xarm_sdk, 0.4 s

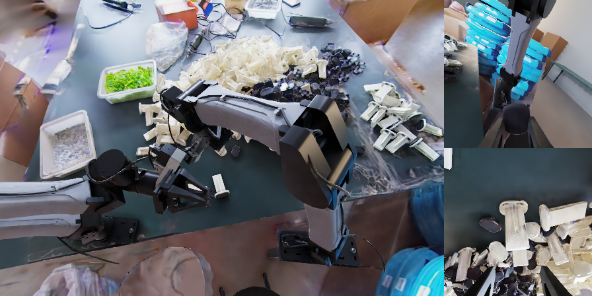R 288 -17 106, 38 -19 -91, 64 76 11, 52. L 67 -8 204, -17 -99 0, -88 15 45, 27. Camera -44 -80 628, 48 8 -87, 8 -100 -5
right.set_servo_cartesian([288.3, -17.3, 106.3, 173.1, 24.2, 137.4])
right.set_gripper_position(482)
left.set_servo_cartesian([67.2, -7.8, 204.4, 89.7, -63.5, -9.3])
left.set_gripper_position(247)

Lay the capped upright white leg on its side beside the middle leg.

right.set_servo_cartesian([292.3, -15.8, 78.8, 176.5, 24.7, 138.2])
right.set_gripper_position(480)
left.set_servo_cartesian([67.2, -7.9, 204.7, 89.7, -63.5, -9.3])
left.set_gripper_position(202)
